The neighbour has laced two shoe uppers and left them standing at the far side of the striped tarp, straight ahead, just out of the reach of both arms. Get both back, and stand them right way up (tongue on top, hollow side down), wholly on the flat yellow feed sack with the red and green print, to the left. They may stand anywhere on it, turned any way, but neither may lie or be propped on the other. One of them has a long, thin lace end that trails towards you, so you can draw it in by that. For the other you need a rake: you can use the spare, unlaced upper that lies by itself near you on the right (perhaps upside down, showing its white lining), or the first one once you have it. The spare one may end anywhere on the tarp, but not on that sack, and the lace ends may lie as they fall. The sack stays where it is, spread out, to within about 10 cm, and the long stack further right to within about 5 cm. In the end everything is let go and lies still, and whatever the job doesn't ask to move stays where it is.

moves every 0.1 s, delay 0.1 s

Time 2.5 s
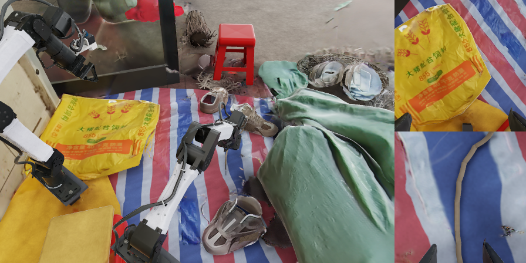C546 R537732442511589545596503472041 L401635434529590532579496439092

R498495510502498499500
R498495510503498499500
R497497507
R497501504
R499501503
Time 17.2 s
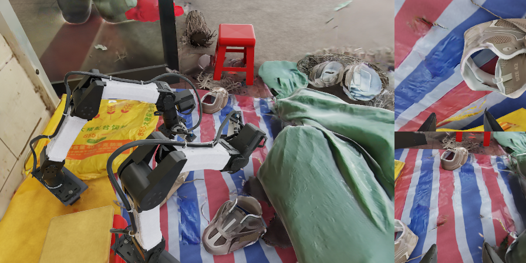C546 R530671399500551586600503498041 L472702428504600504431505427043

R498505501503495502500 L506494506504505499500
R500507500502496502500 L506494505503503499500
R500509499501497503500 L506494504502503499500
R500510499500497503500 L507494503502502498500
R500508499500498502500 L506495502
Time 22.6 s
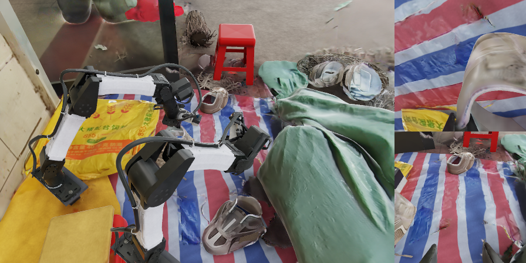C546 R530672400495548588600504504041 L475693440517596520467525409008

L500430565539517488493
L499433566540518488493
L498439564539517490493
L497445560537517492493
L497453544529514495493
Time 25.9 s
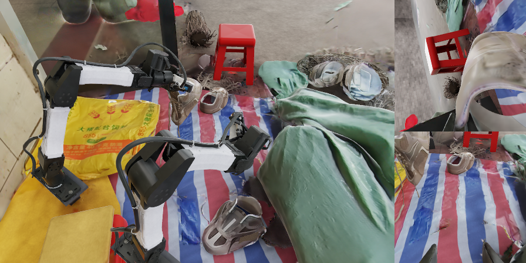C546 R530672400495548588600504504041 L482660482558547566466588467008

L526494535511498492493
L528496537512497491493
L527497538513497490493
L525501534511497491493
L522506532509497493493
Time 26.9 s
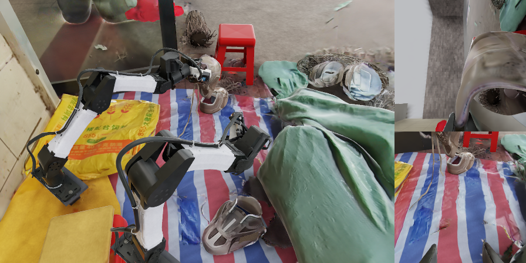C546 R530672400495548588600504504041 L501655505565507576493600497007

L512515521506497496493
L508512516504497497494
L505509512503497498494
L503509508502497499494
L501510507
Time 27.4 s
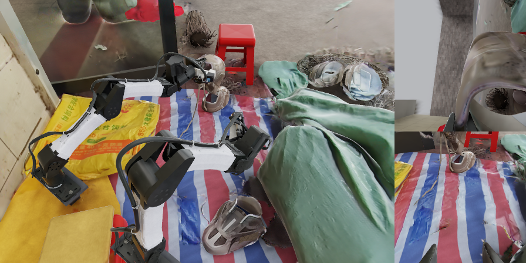C546 R530672400495548588600504504041 L505658510564499577498600503007

L500511506
L500511506
L500511506
L500511506
L500511505
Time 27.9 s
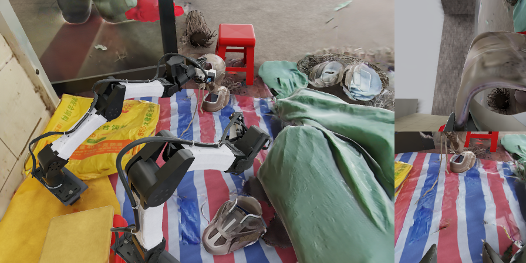C546 R530672400495548588600504504041 L506658511563498577498600504007

L500508503
L499507502
L500506501
L500506501
L500505500
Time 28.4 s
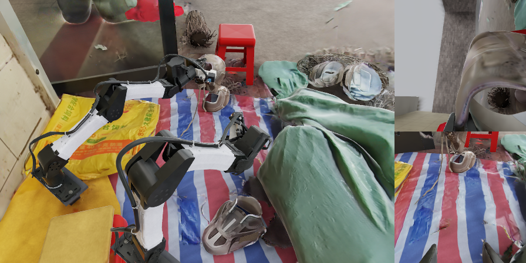C546 R530672400495548588600504504041 L506659512562497578499600504007

L500505500
L500505500
L500505500
L500505500
L500504500
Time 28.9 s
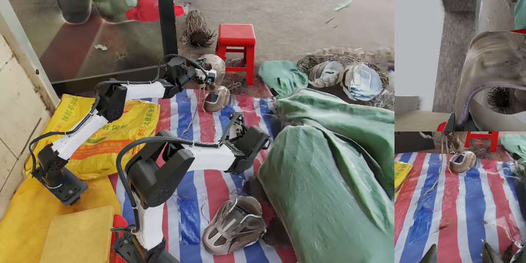C546 R530672400495548588600504504041 L505659512562497578499600505007

L500504500
L500504500
L501504500
L501504500
L501503499
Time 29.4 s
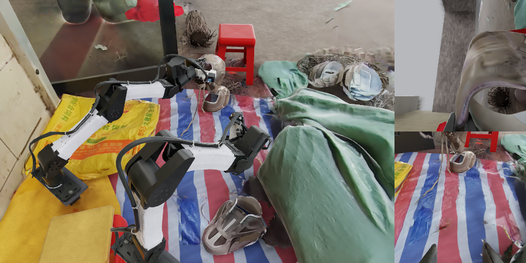C546 R530672400495548588600504504041 L505659512562497579499600505007

L501503499
L501503499
L501503499
L500503500
L500503500
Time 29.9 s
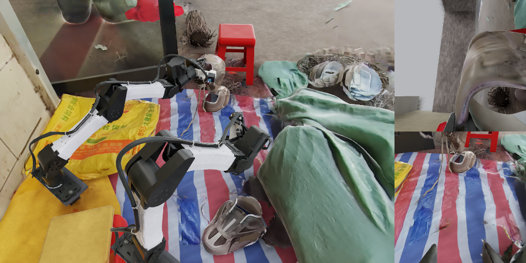C546 R530672400495548588600504504041 L505659512562497579498600505007

L501502499
L501503499
L500502500
L501502499
hold
L500502500
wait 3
L501500499
L501498499499499500494
L502494495499495499494
L503491492500492499494
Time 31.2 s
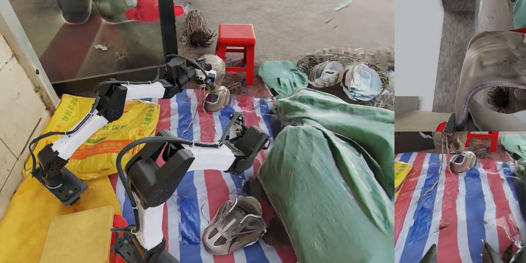C546 R530672400495548588600504504041 L505659512562498579498600504007

L503492488500488499494
L506493482501487499494
L507496480502487499494
L507500479502488499494
L505505485502491499494
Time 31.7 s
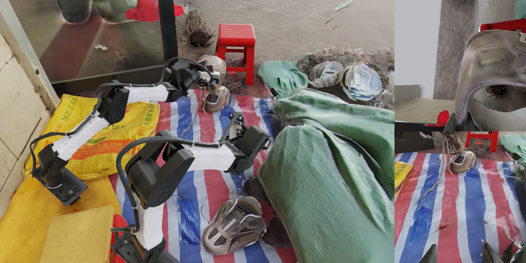C546 R530672400495548588600504504041 L506660508551498586498600503007

L503510489502494499494
L503514493501496500494
L504519494
L505522494
L506527494
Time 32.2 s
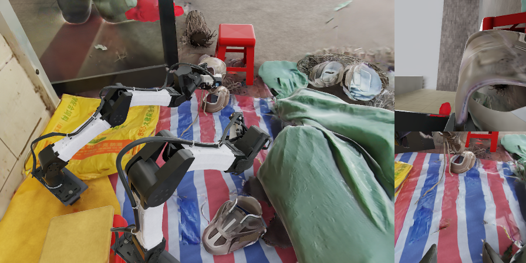C546 R530672400495548588600504504041 L506662505545495589500600506006

L506528493
L507529493
L507526493499499503495
L507525493498499503495
L507524493498500503495
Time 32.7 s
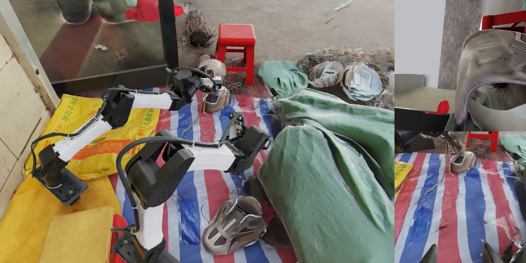C546 R530672400495548588600504504041 L505665505544493589501600507006

L507523493498500503495
L507523493498500503495
L507522493498500503495
L507522493498500503495
L507522493498500504495
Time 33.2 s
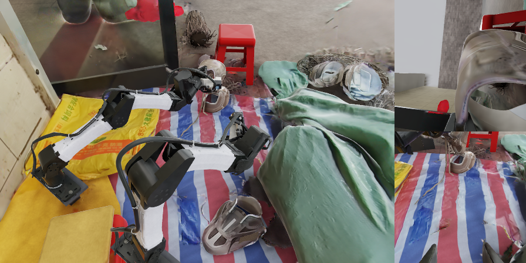C546 R530672400495548588600504504041 L505665505544492590502600508006

L507521494497501504495
L506518495497501503495
L506518496497501503495
L505517496497501503495
L505517496497501502495
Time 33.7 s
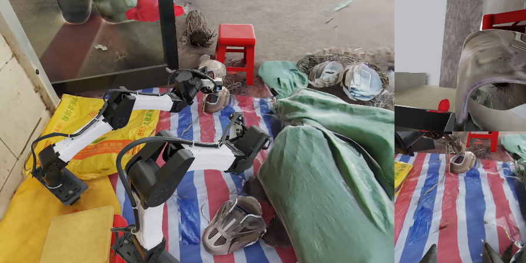C546 R530672400495548588600504504041 L506666505543492590501600508006

L505517497497501502495
L505517497497502503495
L505517497497502503495
L505517497497502503495
L504517497497501503495
L504514497497501503495
L505511497497501502495
L505504497497502502495
L505496498497502502495
L504487498498502502495
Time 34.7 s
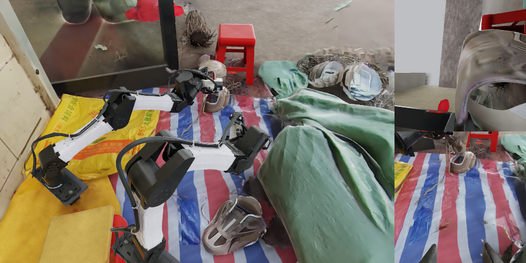C546 R530672400495548588600504504041 L506666504543493590500600508006

L503478499
L502472498
L501465497
L500464492
L499462488501502497495
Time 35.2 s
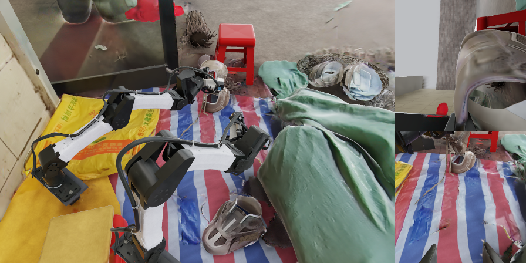C546 R530672400495548588600504504041 L508666504544497590496600505006

L498463487501502497495
L498463488502502496495
L499464491502502495495
L499464493502501495495
L500464493502501495495
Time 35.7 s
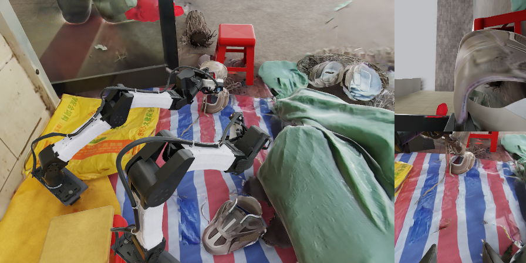C546 R530672400495548588600504504041 L507666502545500589494600503006

L500464493502501495495
L499463493503501495495
L499464494503501495495
L499466495503501495495
L499468497503501495495
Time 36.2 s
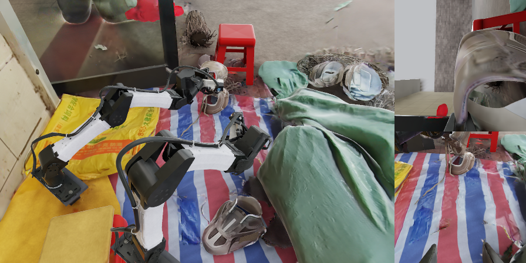C546 R530672400495548588600504504041 L507665501545501589493600503006

L498469499503500494495
L497471501503500495495
L496474502503500495495
L497478502503500496495
L497486503502500497495
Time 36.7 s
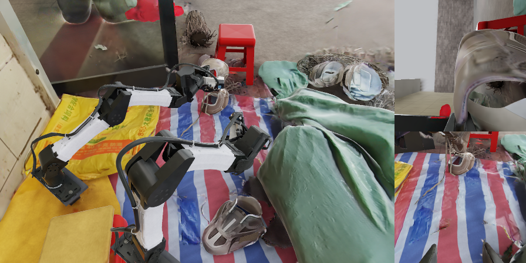C546 R530672400495548588600504504041 L508660500546499589496600503006

L497493503
L498497503
L499497503
L499498502
L500498501
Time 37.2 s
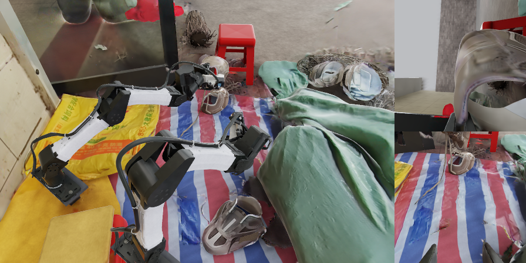C546 R530672400495548588600504504041 L508658500546497589498600504006

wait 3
L498498500500500501495
L496499499498500501495
L490499496495501503495
L484500494491501505495
L484508495492501506495
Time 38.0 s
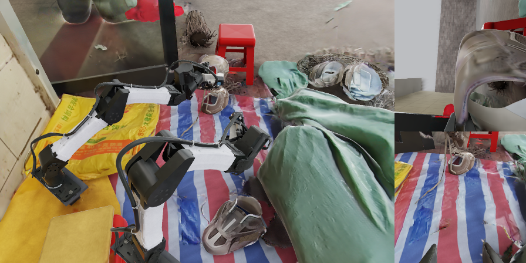C546 R530672400495548588600504504041 L507656499547499588497600503006

L487517497494500504495
L491532500495500504495
L495542501495500505495
L496544501496500505495
L496544502497500505495
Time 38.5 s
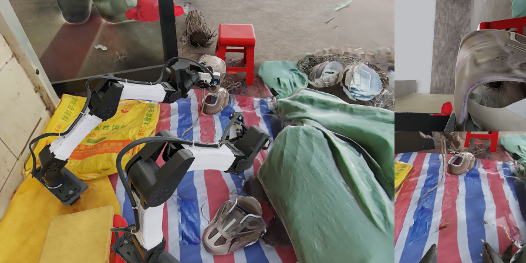C546 R530672400495548588600504504041 L504655497548502588497600499006

L497550503496499506495
L497557503495499507495
L498561503495499507495
L498568503494499509495
L498570504493499510495
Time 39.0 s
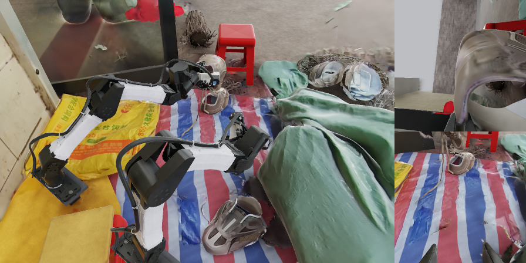C546 R530672400495548588600504504041 L503655497548497588502600502006

L498570504493499510495
L498566504493499509495
L498562504494499509495
L498559503494499509495
L498559503494499509495
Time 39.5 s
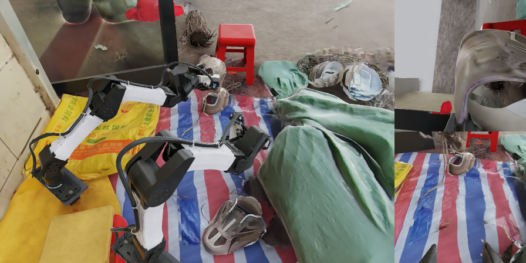C546 R530672400495548588600504504041 L503658497548498588501600502006

L498559503494499510495
L498559503493499510495
L498554503494499509495
L498538503496499507495
L497537503495499507495
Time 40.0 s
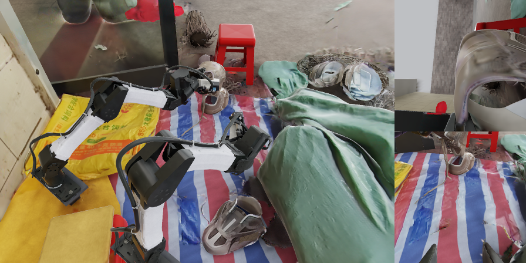C546 R530672400495548588600504504041 L503663497548500588499600500006

L498535502495499507495
L497533502496499506495
L498531502496499506495
L498531502496499506495
L498530502496500506495
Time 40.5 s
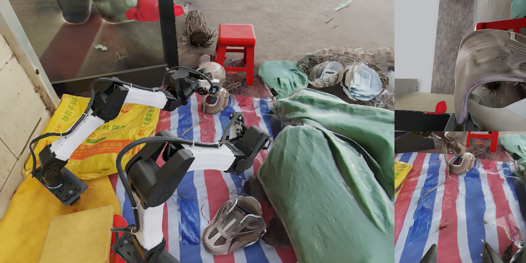C546 R530672400495548588600504504041 L503663497548500588500600501006

L499530502496500506495
L498530502496499506495
L498530502496499506495
L498530502496499506495
L498527502496499506495
L498525501496499506495
L498518500496499506495
L498512499496499506495
L498511495496499506495
L497510491496499506495
L496511488496499506495
L497511485497499505495
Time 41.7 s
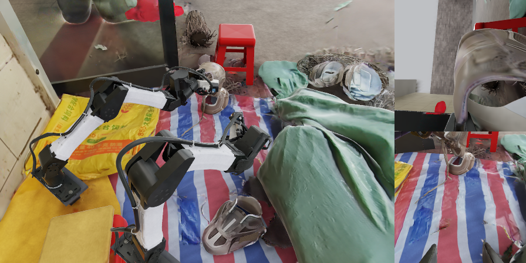C546 R530672400495548588600504504041 L503664496548501587499600500006

L498510487497499504495
L499509488497499504495
L500508489497499504495
L501508489497499504495
L502508490497499504495
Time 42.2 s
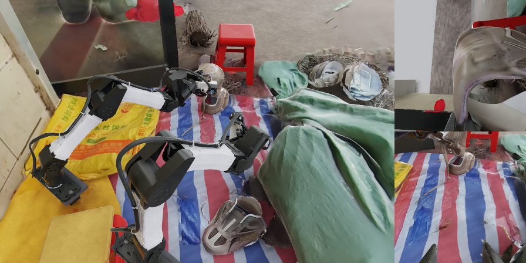C546 R530672400495548588600504504041 L501665495548502588498600499006

L502507490497499504495
L502507490497499504495
L502507490497499504495
L502507490498499504495
L503507490498499504495
L503503491498499504495
L503498493498499504495
L504487496498500503495
L506477499499500503495
L506469504500501502495
L505462508501502500495
